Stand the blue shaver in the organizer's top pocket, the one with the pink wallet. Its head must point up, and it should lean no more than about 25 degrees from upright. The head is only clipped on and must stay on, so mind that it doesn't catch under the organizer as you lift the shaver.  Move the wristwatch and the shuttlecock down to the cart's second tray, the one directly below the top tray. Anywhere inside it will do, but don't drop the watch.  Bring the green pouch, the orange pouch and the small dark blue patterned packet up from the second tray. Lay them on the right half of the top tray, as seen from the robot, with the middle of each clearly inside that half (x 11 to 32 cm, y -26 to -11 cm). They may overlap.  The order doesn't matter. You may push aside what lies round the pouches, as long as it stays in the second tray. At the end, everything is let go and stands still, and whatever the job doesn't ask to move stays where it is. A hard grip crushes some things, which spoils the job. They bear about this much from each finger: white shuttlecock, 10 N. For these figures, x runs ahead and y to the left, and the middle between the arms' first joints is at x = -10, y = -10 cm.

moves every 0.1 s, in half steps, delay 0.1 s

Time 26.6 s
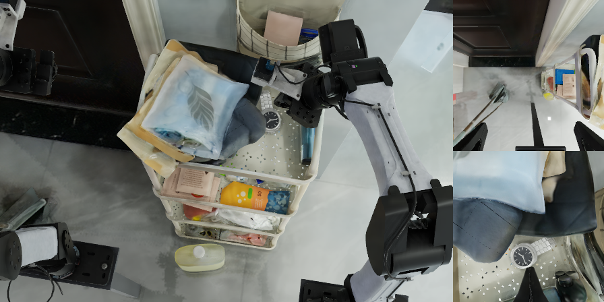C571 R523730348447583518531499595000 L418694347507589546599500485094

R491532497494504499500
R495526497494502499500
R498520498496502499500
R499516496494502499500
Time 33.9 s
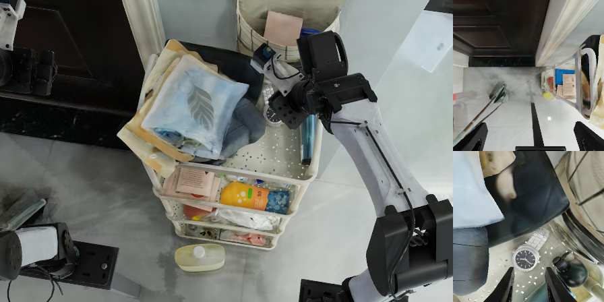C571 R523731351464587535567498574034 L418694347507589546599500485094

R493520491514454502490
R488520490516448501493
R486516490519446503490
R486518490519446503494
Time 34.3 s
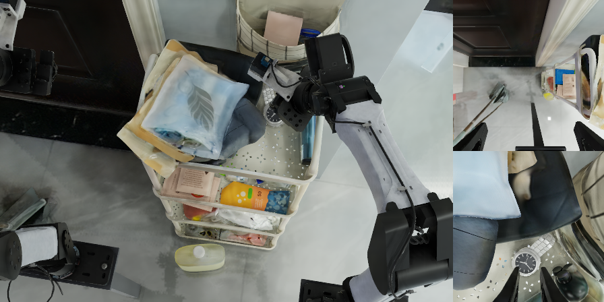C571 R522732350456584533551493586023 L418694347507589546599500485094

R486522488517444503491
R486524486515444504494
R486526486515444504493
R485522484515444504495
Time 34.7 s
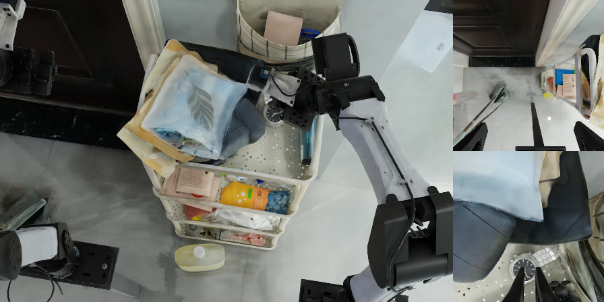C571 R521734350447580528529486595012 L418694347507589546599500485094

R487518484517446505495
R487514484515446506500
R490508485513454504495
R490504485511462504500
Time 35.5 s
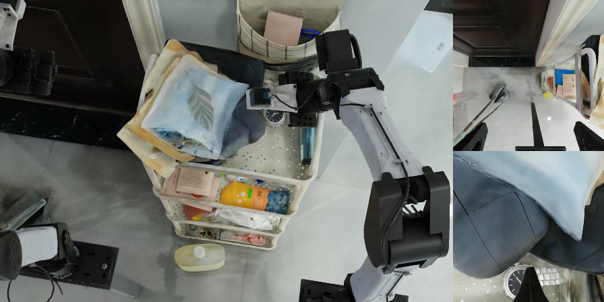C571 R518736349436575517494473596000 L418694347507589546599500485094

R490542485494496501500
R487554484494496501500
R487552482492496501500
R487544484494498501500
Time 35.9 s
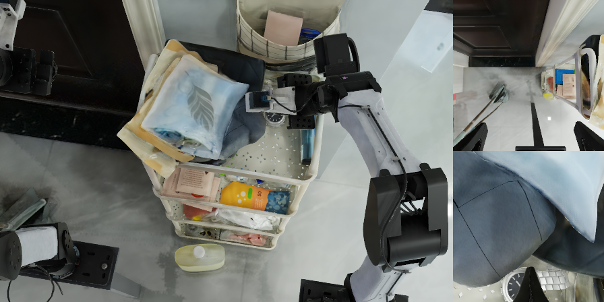C571 R518740349436575517494472596000 L418694347507589546599500485094

R488538486494498501500
R488536486494498501500
R492532485492498499500
R493528483492498499500
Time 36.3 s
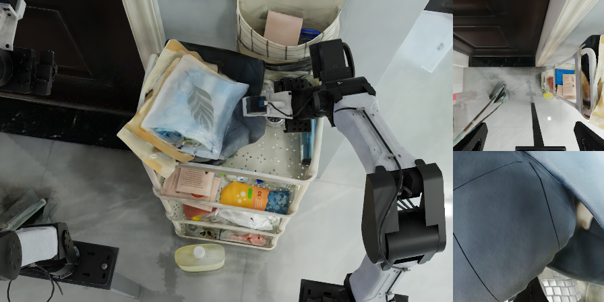C571 R516743349436574518493471596000 L418694347507589546599500485094

R501524484489504496500
R507522483487510494500
R516524483484516488500
R524524484481522485500
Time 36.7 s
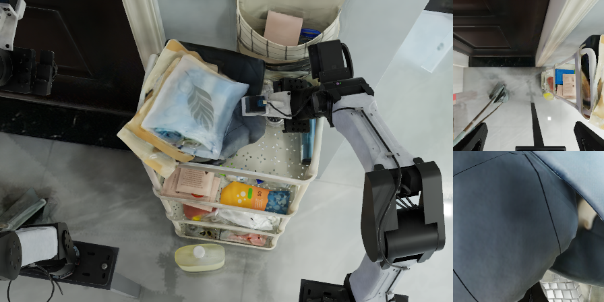C571 R516744349436574518495473596000 L418694347507589546599500485094

R532524487480526479500
R538522486480528477500
R536520484482526478500
R534514485483524480500
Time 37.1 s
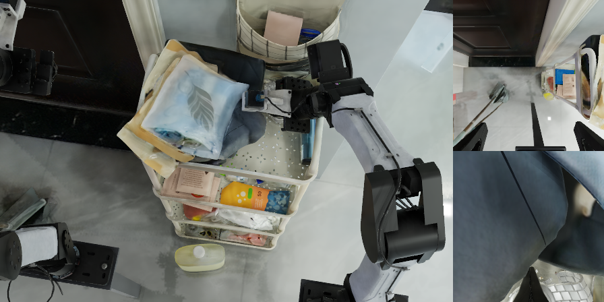C571 R518745350441578520504478597000 L418694347507589546599500485094

R528512484487516484500
R522512484490512485500
R514496486492508489500
R508480485493504491500
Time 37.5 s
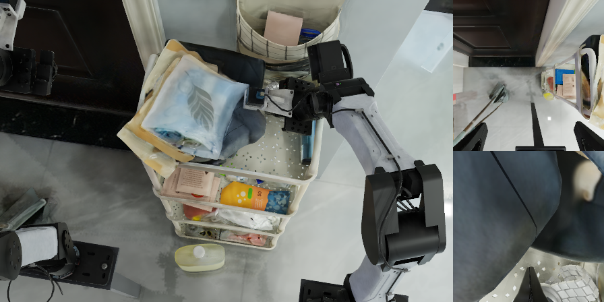C571 R520746350445581521509481598000 L418694347507589546599500485094

R506460489493512493500
R503442493493520495500
R505442493491532495514
R509448493489542496508
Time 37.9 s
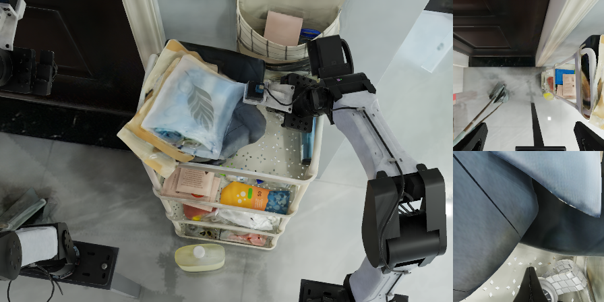C571 R520742350448582522515483598002 L418694347507589546599500485094

R513464492487548496509
R517476493487552496500
R517482495487554496510
R518486497487554496508
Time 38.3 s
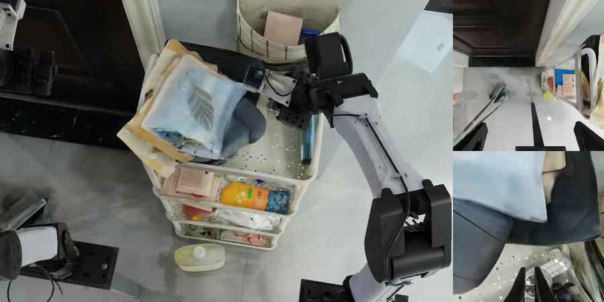C571 R521736351453584529535488593013 L418694347507589546599500485094

R518490497487554496512
R520490497490556498508
R520488497491556497511
R520484497491554497507
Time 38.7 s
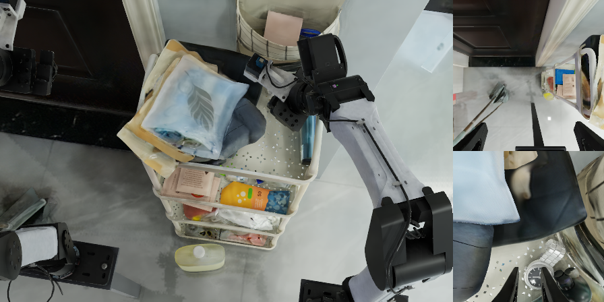C571 R522735351461586534556493582027 L418694347507589546599500485094

R518488497493546497507
R518492497493538495500
R515490496497526496500
R514488496499516496500
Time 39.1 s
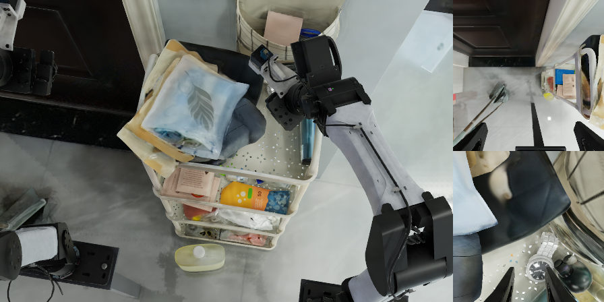C571 R523734352468587537572496570035 L418694347507589546599500485094

R510488496501510496500
R508488497503506495500
R508486497503504495500
R506486497503502495500
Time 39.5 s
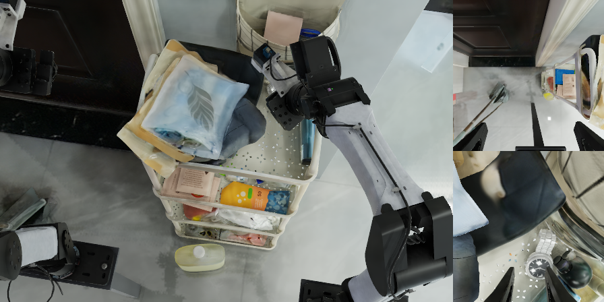C571 R524734352470588538575497566035 L418694347507589546599500485094

R503488495
R504490497
R502494500
hold
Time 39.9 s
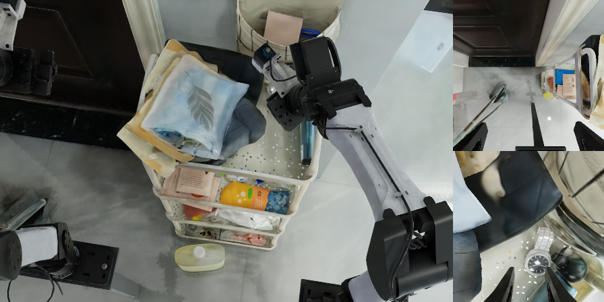C571 R525733351472588539575495566035 L418694347507589546599500485094

hold
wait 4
R499506504499498492500
R501512508498498486500
R502524514498496472507
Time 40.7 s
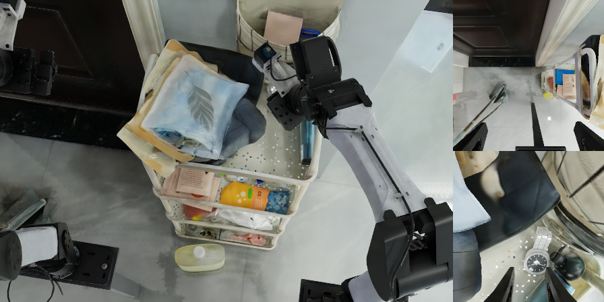C571 R525732352473588540575493565035 L418694347507589546599500485094

R504542515492494463507
R508550511491494467500
R511548508487498470500
R515540506486500474500
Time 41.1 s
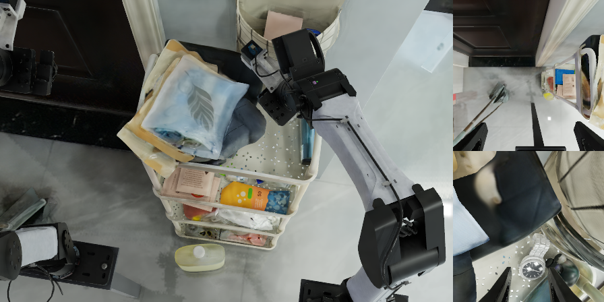C571 R523734354483591539572485567041 L418694347507589546599500485094

R510534511486500478500
R507536507486500478500
R509540503484502478500
R509540503483502480500
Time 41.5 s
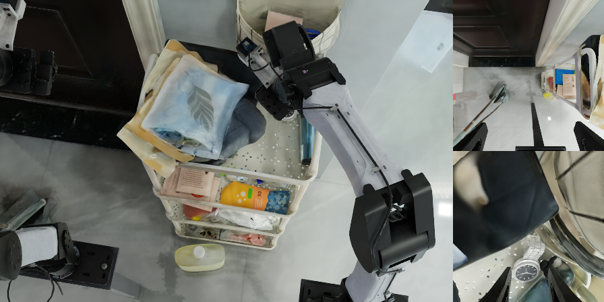C571 R524735357491593536571480567041 L418694347507589546599500485094

R508538501483502484500
R510534496486502488500
R509530493488500490500
R507526491491500493500
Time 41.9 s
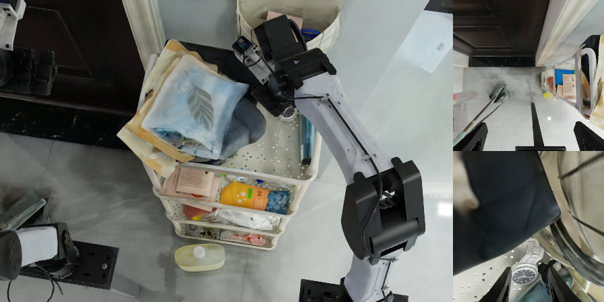C571 R524737358496594533571479568041 L418694347507589546599500485094

R505526493493500493500
R505526493493500495500
R505526495493500495500
R503526493493500495500
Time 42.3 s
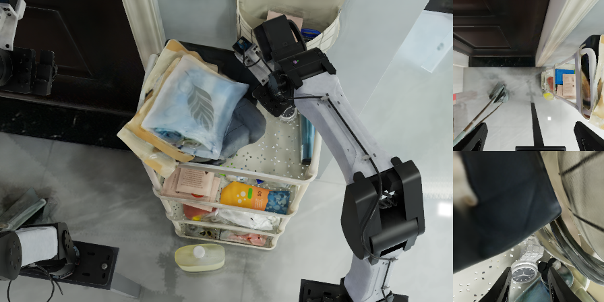C571 R524737358498595532570479568041 L418694347507589546599500485094

R503522493493500495500
R503514493
R503506495
R502502498
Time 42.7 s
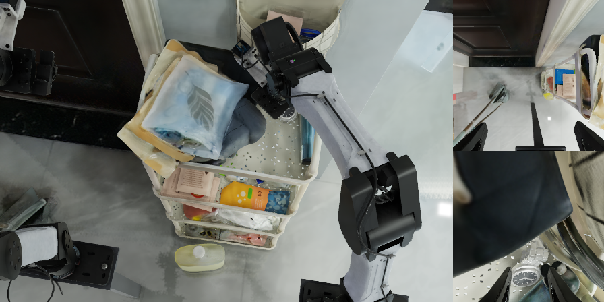C571 R524740357499596530570479568041 L418694347507589546599500485094

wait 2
R500508502
R501516504
R501524506
R502528510
R500526514
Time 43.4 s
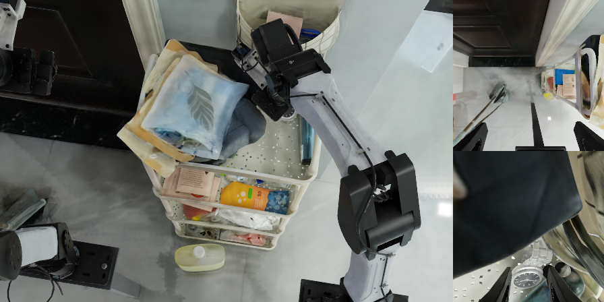C571 R525742357500596528570480569041 L418694347507589546599500485094

R499522518
R499514516
R500506514
R498502510505500503495
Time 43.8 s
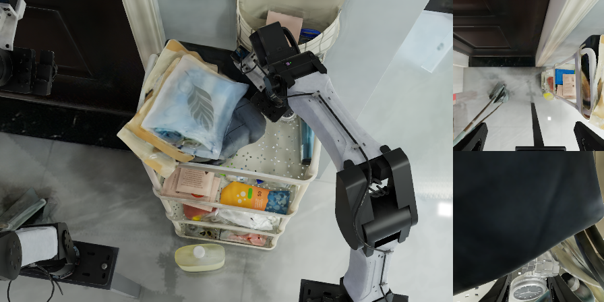C571 R524746357501596528570480569041 L418694347507589546599500485094

R497502507503500504495
R497502507503500504492
R499500506503500504492
R499500506503500504492
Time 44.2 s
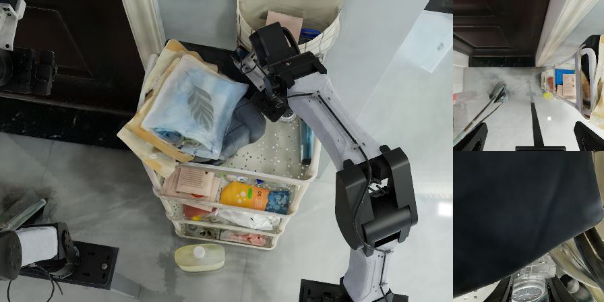C571 R524746358500596528570479569033 L418694347507589546599500485094

R499500504502500502492
R499500504500500502492
R500500502500500502492
R500502502500500502492
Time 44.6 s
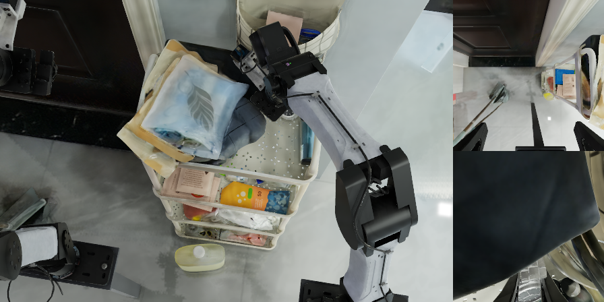C571 R524746358500596529570479568023 L418694347507589546599500485094

R498502500500500502495
R498502500500500502495
R497498494501500508506
R496494488502500516500
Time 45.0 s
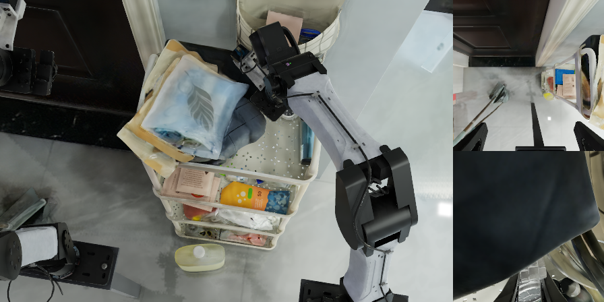C571 R524746358500596529570479568023 L418694347507589546599500485094

R495490481504502526500
R492484473503502530500
R492470465498502527500
R490456463495502521500
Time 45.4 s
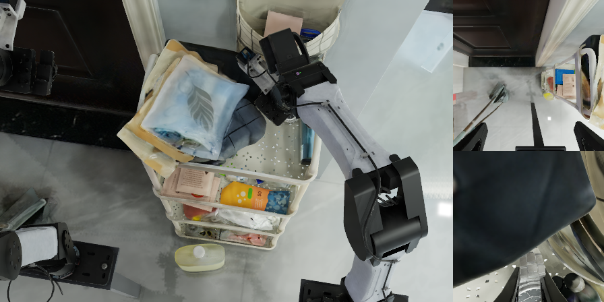C571 R525745356492594532572483568023 L418694347507589546599500485094

R492442463495504519500
R496428462499504516500
R499420466500506514500
R499418468502506512500
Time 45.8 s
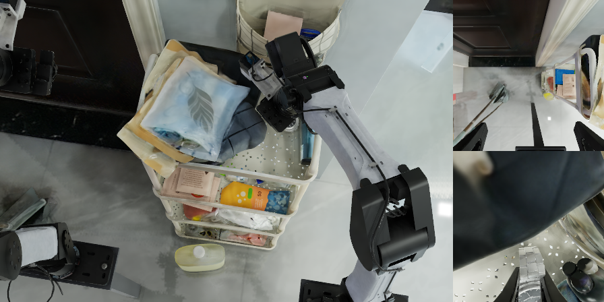C571 R524742351486595527573491568023 L418694347507589546599500485094

R499436480502506510500
R499446492503504508500
R496450503507502507500
R495452507509502507500
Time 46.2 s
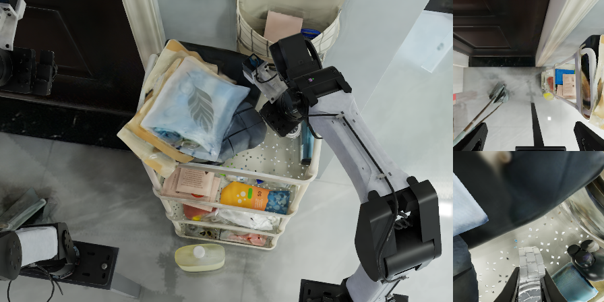C571 R524739346485596524574495567023 L418694347507589546599500485094

R495452509511502508500
R496452511511502508500
R496456511511502506500
R497468509509502505500
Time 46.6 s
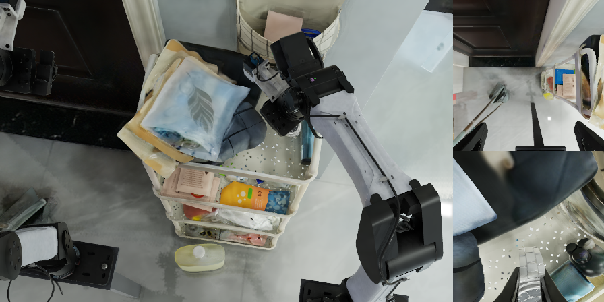C571 R524736347483595526574495567023 L418694347507589546599500485094

R498488502
hold
R502508498
R502508498
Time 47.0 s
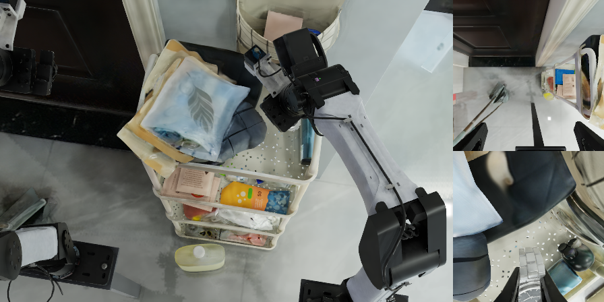C571 R524732348482594529575494566023 L418694347507589546599500485094

R502508498
R502506498
R502506498
R502506498
R502506498
R502506498
R500506500
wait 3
R507480491501506504500
R511456482503514508500
R519424469506522513500
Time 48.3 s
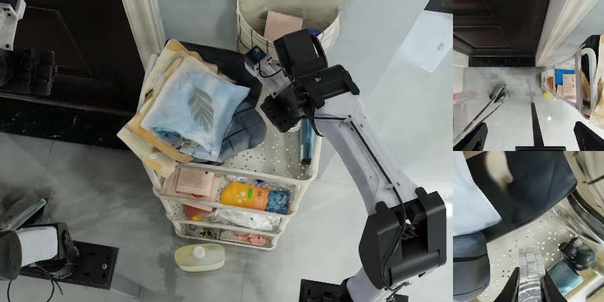C571 R524732347482594529576495565023 L418694347507589546599500485094

R524396460509528517500
R519392440511534519500
R513398425511540519500
R499428415512542514500
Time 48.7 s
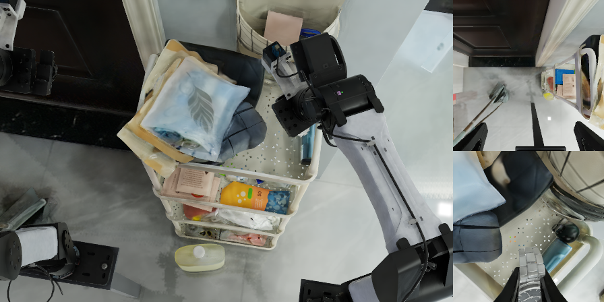C571 R528719341479591536584498554023 L418694347507589546599500485094

R492462408509544509500
R489492415505542503500
R492502424504544501500
R495498430508548499500
